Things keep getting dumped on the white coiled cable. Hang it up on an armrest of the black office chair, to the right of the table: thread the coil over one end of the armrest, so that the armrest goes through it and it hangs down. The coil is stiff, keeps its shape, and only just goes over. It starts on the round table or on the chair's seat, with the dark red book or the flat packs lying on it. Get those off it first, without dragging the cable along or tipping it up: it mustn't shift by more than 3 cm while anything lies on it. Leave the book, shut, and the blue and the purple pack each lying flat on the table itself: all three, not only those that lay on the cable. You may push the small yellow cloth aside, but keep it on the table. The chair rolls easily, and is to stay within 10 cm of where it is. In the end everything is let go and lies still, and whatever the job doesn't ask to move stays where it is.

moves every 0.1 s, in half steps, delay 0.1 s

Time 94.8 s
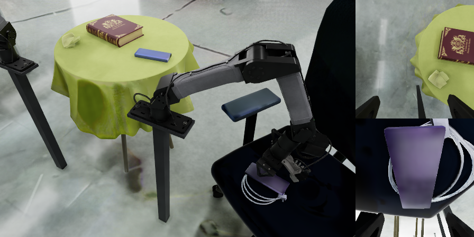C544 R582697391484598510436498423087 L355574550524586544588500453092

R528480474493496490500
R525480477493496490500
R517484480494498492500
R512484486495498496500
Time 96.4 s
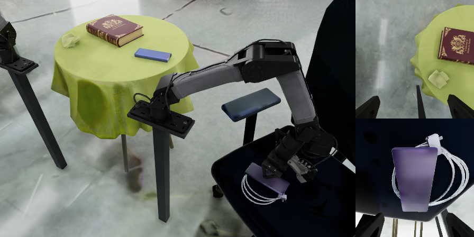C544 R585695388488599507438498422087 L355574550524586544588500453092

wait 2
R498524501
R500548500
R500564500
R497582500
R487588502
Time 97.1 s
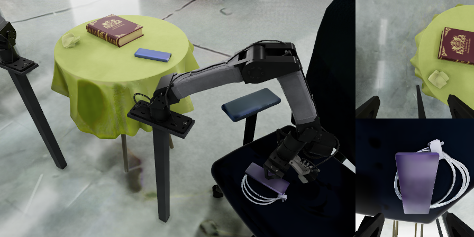C544 R588697387490599507437499422087 L355574550524586544588500453092

R482584503
R488568501
R496556501
R496548501
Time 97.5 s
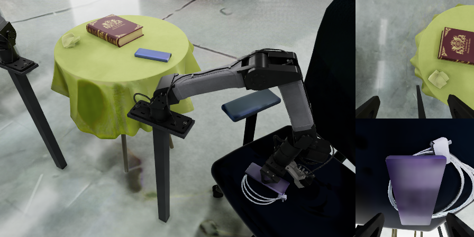C544 R587703387488599507437498422087 L355574550524586544588500453092

R491544502
R487544502
R484544502
R484544502
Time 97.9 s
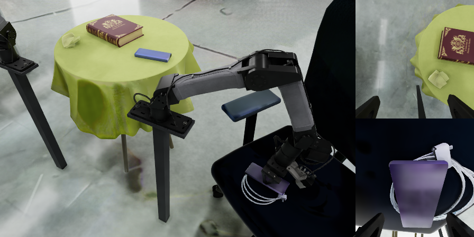C544 R587703387489599507437499422087 L355574550524586544588500453092

R484538502
R490524503500500503462
R500508500500500500462
R504500499500500500479
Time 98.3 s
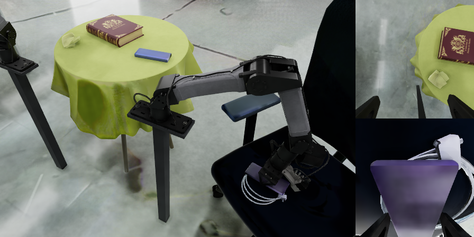C544 R585708388487599507437498422063 L355574550524586544588500453092

R503498498500500500487
R502498499500500500487
R500500500500500500487
R498478501
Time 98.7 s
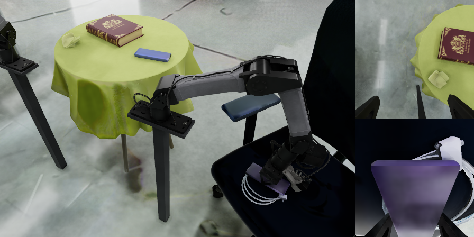C544 R585708388488599507437498422063 L355574550524586544588500453092

R498458501
R497420502
R496382505
R501386504
R507406502
R500442503
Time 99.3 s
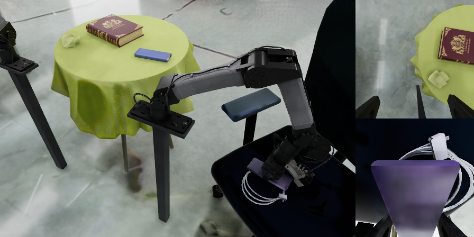C544 R587698387490599507437499422063 L355574550524586544588500453092

R483466507502500506490
R483470507500500507490
R485470506
R491470504
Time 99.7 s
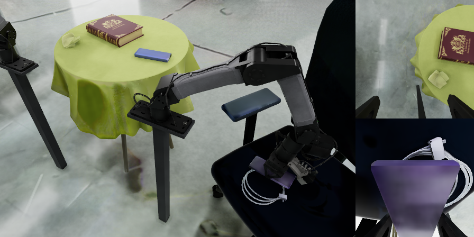C544 R585697388487599507438498422063 L355574550524586544588500453092

R497472500
R504480499
R504492499
hold
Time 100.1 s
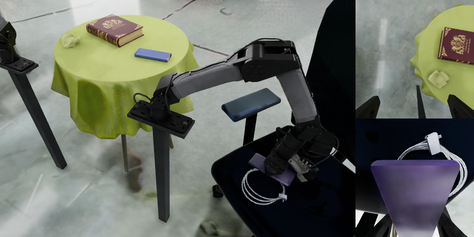C544 R586693388488599507438498422063 L355574550524586544588500453092

R496506501
R496506501
R498506501
R500504500
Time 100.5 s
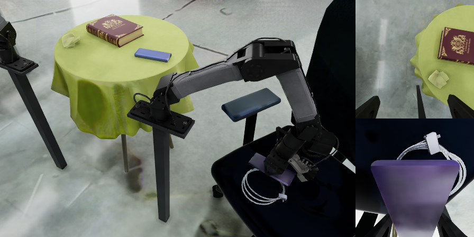C544 R585693388487599507437497422063 L355574550524586544588500453092

R501504502
hold
R501504502
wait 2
R509478513
R515452524500498497490
R522410543
R534372557500498493490
R534348567498500491490
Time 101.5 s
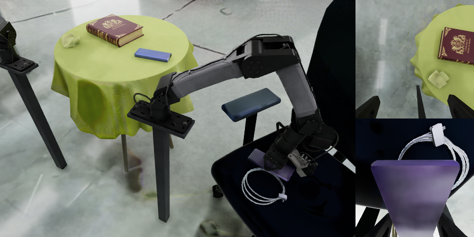C544 R586686393486599506439496421063 L355574550524586544588500453092

R529342573500502490490
R512350578501502494490
R495360581
R482368587503502500490
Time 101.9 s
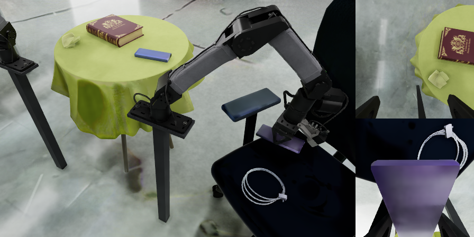C544 R590664406491599504440498420063 L355574550524586544588500453092

R473372592
R465376600504500502490
R460380604
R457402596505500504490
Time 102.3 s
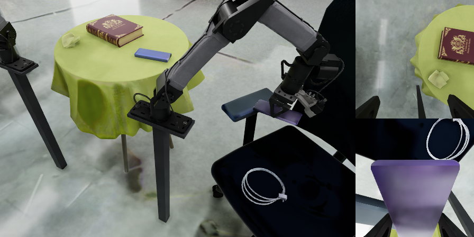C544 R585648421490599503443497418063 L355574550524586544588500453092

R456420585505502506490
R459434575505502506490
R470450554505504504490
R469452560507504502490
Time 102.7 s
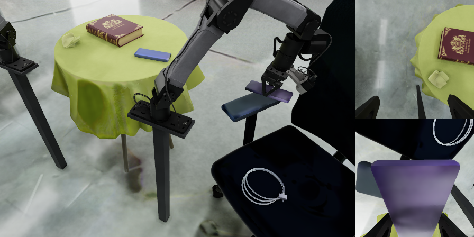C544 R578640434486599501446493416063 L355574550524586544588500453092

R467452567507502502490
R462450580507500502490
R471456569508500501490
R467458567508500501490
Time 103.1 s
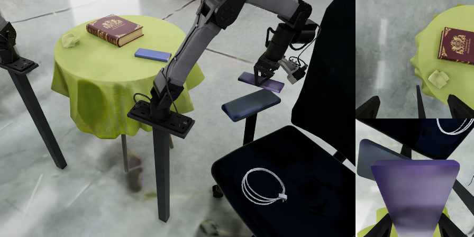C544 R572637444484599500448491415063 L355574550524586544588500453092

R464462566507502502490
R459462575507500502490
R465464568507500502490
R462468570507500502490
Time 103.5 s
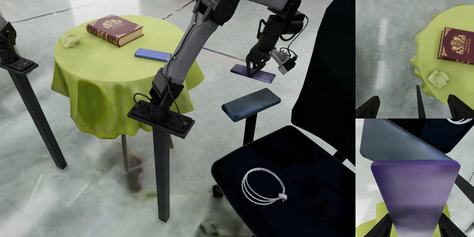C544 R566635454483598498451490413063 L355574550524586544588500453092

R461472568507502502490
R453476574505500504490
R462478563506500505490
R459480565506500505490
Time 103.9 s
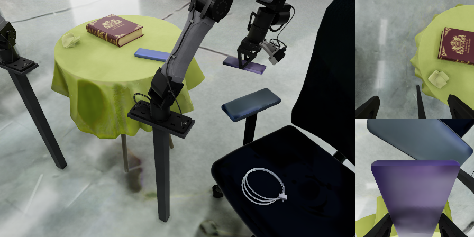C544 R560633464483598498454490412063 L355574550524586544588500453092

R457486566505502506490
R449492572503500508490
R456496562503500508490
R452504563502500509490
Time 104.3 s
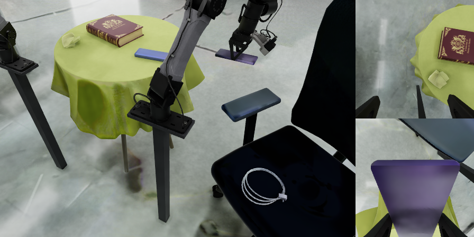C544 R553630474484599499456492410063 L355574550524586544588500453092

R451512561500502510490
R447514569500502510490
R454514559500500510490
R449514560502500509490
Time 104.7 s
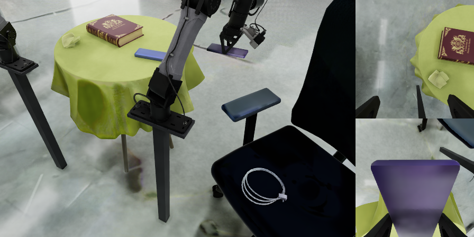C544 R546631484484599498459492409063 L355574550524586544588500453092

R447514559502502509490
R441514568502500509490
R452514560502500509490
R447514559502500509490
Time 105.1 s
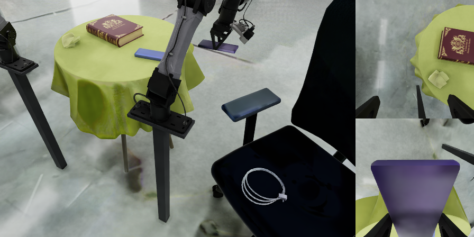C544 R538631493485599498462492408063 L355574550524586544588500453092

R444514556502502509490
R436514562503500508490
R446514555502500509490
R441516555503500508490
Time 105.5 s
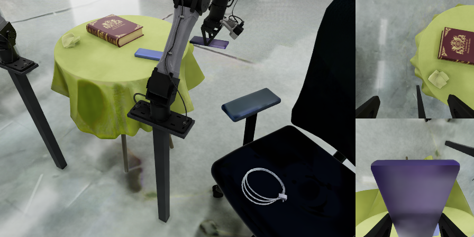C544 R529632500485599498464493407063 L355574550524586544588500453092

R441518555503502508490
R432518560503500508490
R444516556505500506490
R439518555505500506490
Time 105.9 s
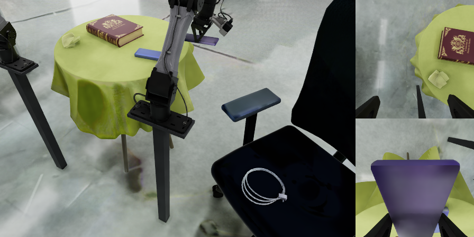C544 R520633507485599499466494406063 L355574550524586544588500453092

R438518553505500506490
R431520561508500507490
R441518555508500507490
R438522553508500507490
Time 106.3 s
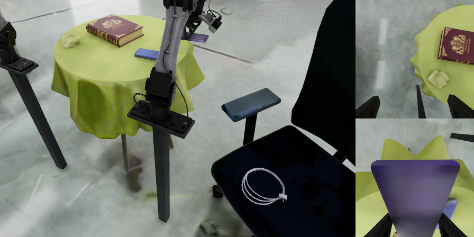C544 R510633513485599499469495405063 L355574550524586544588500453092

R434522556509500506490
R426526562509500506490
R436524555509500506490
R435532553510500507490
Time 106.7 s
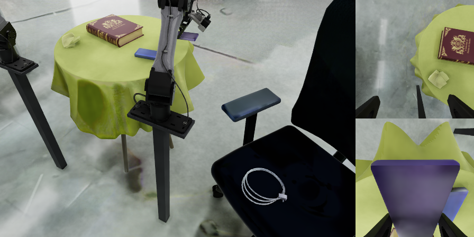C544 R499635518486599501471496404063 L355574550524586544588500453092

R438538548510500507490
R437544549510500507490
R440548544506500508490
R453558534504500509490
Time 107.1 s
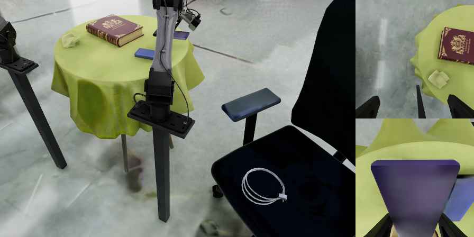C544 R490637523486599504473500404063 L355574550524586544588500453092

R470560527503502508490
R482556523506502508490
R487552519503502508490
R487548519503502508490
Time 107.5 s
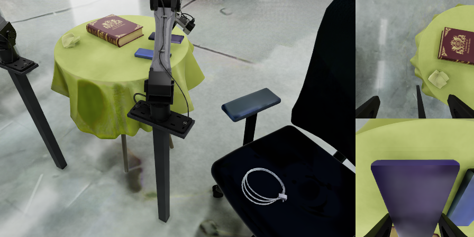C544 R487643524486599504473500404063 L355574550524586544588500453092

R485542521503500508490
R485546516503500508490
R484550512500500507490
R483550510500500507490
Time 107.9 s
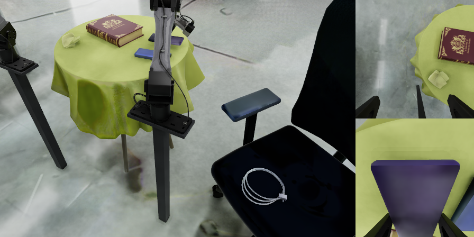C544 R487645525486599505472501404063 L355574550524586544588500453092

R485542513502500509490
R487536512502500509490
R487532512500500507490
R488532511500500507490
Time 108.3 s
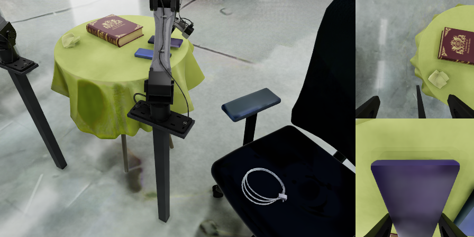C544 R486646525486599506472502404063 L355574550524586544588500453092

R487530509500500507521
R489530508500500507521
R490528507500500507516
R492522503
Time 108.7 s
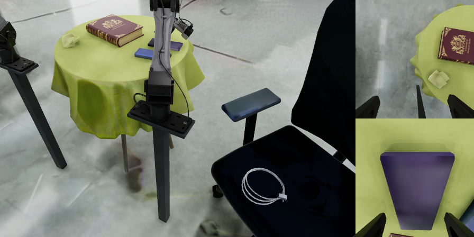C544 R485648527484598507472502404083 L355574550524586544588500453092

R496514501
R499506498
hold
hold
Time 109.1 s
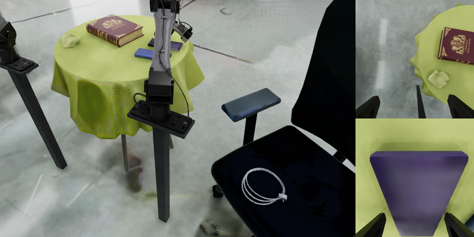C544 R485651527482598506472501404083 L355574550524586544588500453092

R502494499
R503494500
R503494500
R503494500
R503494500
R502494499
R503494500
R503496500
R503496500
R500496500
R502496499
R503476500
R504456502
R534428492499500498500
R562410487497500500500
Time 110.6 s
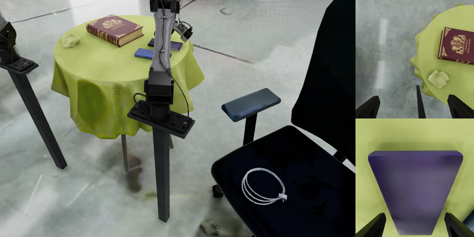C544 R485647527482598506472501404083 L355574550524586544588500453092

R583426468
R598446458493500500500
R592464450491496502500
R559464462496494501500
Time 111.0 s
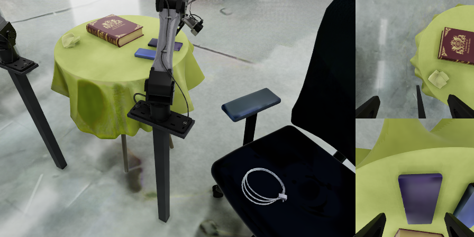C544 R500641523482598504468498405083 L355574550524586544588500453092

R551464465500492503500
R557462463501492502500
R570462456501492502500
R558466460501494502500
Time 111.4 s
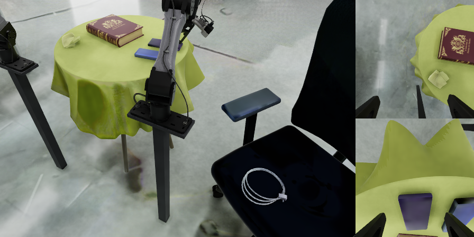C544 R509640519481598502469496405083 L355574550524586544588500453092

R558472455
R555476450500494503500
R563476444500494503500
R549474459501494504500
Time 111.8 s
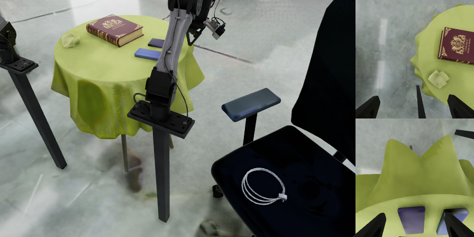C544 R519640513480598501468495405083 L355574550524586544588500453092

R554474452501494504500
R551474448501492504500
R558476440501492504500
R540474450502494503500
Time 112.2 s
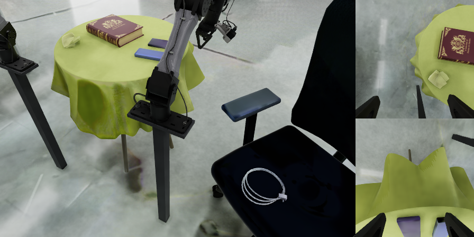C544 R530640507479598501468493406083 L355574550524586544588500453092

R545474447502494503493
R546474444502494503493
R553476436502492503500
R540476446501494502500
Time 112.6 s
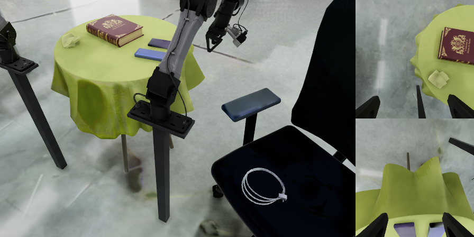C544 R539640499478597501467493406077 L355574550524586544588500453092

R542478442501494502500
R541476440501492502500
R548478430501492502500
R537478443501494502500
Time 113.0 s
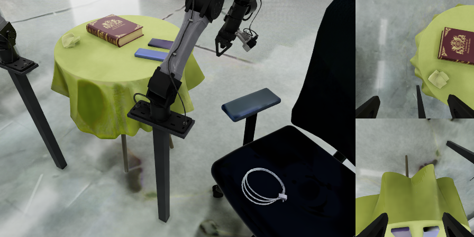C544 R547640492476597502467493406077 L355574550524586544588500453092

R540478436501494502492
R539478434500492500492
R543480424500492500495
R532478439500492500500
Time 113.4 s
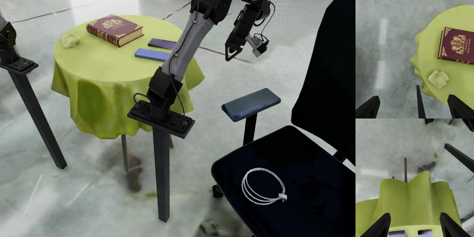C544 R555640483475597503466494406069 L355574550524586544588500453092

R535480432500494500495
R535482430499492498500
R541484420499492498500
R533482433499492498500
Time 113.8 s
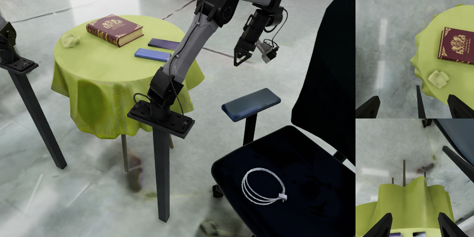C544 R561641474474596504465495406065 L355574550524586544588500453092

R535484430499492496500
R533486426498490497500
R538490417498492497500
R531486435499492496500
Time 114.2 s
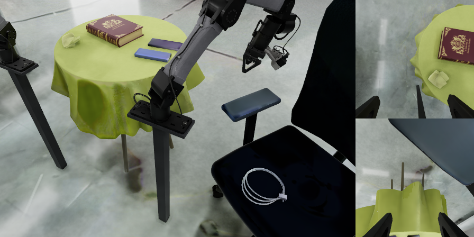C544 R568641465474596505465496406065 L355574550524586544588500453092

R532492429498492497492
R531498427498492497492
R537504418499492498495
R527504433499492498500
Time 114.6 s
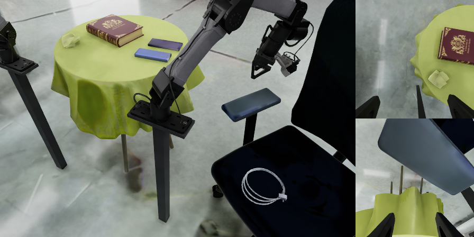C544 R574642455475597507464497407058 L355574550524586544588500453092

R529512429498492497495
R529522429497492500495
R535530422497492500500
R529528439497492500500
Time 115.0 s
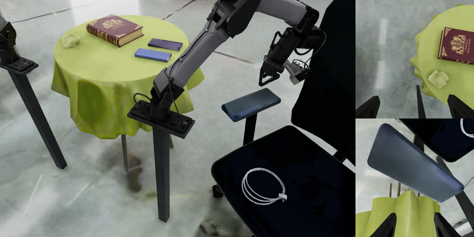C544 R579642445476597508464499407053 L355574550524586544588500453092

R531542435497492500500
R533552436497492500500
R537560428497492500500
R528552440497492500500
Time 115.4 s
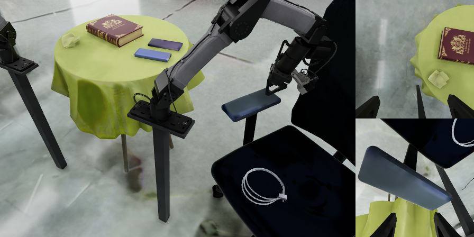C544 R583647435476597509464499407053 L355574550524586544588500453092

R527558438497492500494
R525560439498492501494
R525574432498492504500
R519564444498492504500
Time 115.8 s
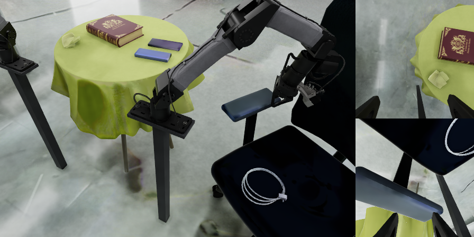C544 R586654427475596510463500407048 L355574550524586544588500453092

R520564443498494501500
R523562443499492498500
R524572438499492498500
R518564447497492500500
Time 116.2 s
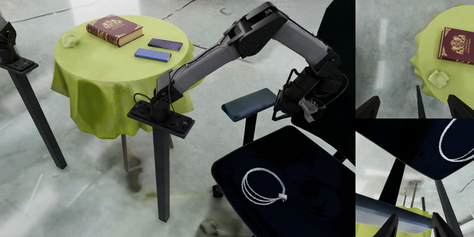C544 R588662419473596511463500407048 L355574550524586544588500453092

R515568447498494501500
R515568449499492498500
R513580443500492500500
R509566451500494500500
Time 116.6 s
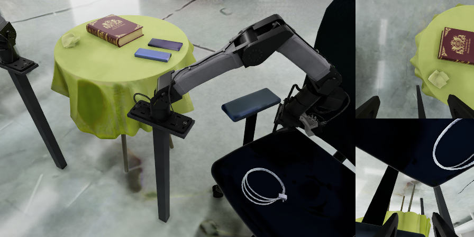C544 R589671412471595512464500407048 L355574550524586544588500453092

R506572451498494501500
R504574452500492500500
R503580450500492500500
R500572456500492500500
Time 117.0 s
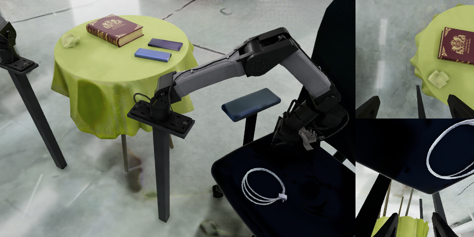C544 R588681405470594513464501407048 L355574550524586544588500453092

R500564463500494500500
R504556472499494498500
R505554479499494498500
R500552480498494501500
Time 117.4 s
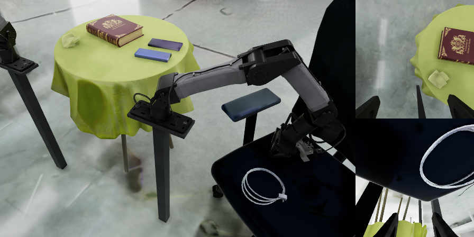C544 R588689402469594514464502407048 L355574550524586544588500453092

R500544480498494501500
R500538480
R500534480
R500532483
